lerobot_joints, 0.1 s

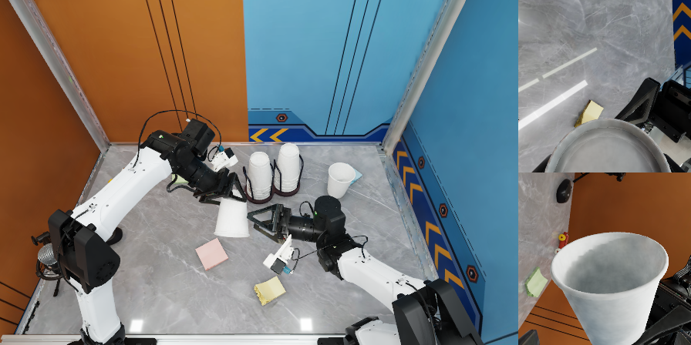R joints 23 72 30 34 -54 -113, 255 -49 224, 22 97 -9, -25 15 96, 93. L joints -30 110 112 -74 38 -19, 310 7 239, -10 -65 -75, -27 -71 65, 65. Camera -129 -60 878, 64 0 -77, 0 -100 0
{"right_j1.pos": 22.8, "right_j2.pos": 72.1, "right_j3.pos": 30.5, "right_j4.pos": 34.0, "right_j5.pos": -53.6, "right_j6.pos": -113.0, "right_grip.pos": 99, "left_j1.pos": -30.1, "left_j2.pos": 109.7, "left_j3.pos": 112.0, "left_j4.pos": -73.9, "left_j5.pos": 37.9, "left_j6.pos": -18.5, "left_grip.pos": 70}

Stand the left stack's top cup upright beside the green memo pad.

{"right_j1.pos": 24.1, "right_j2.pos": 72.2, "right_j3.pos": 32.9, "right_j4.pos": 32.4, "right_j5.pos": -53.2, "right_j6.pos": -115.6, "right_grip.pos": 100, "left_j1.pos": -29.8, "left_j2.pos": 109.4, "left_j3.pos": 111.6, "left_j4.pos": -75.1, "left_j5.pos": 38.6, "left_j6.pos": -17.8, "left_grip.pos": 58}
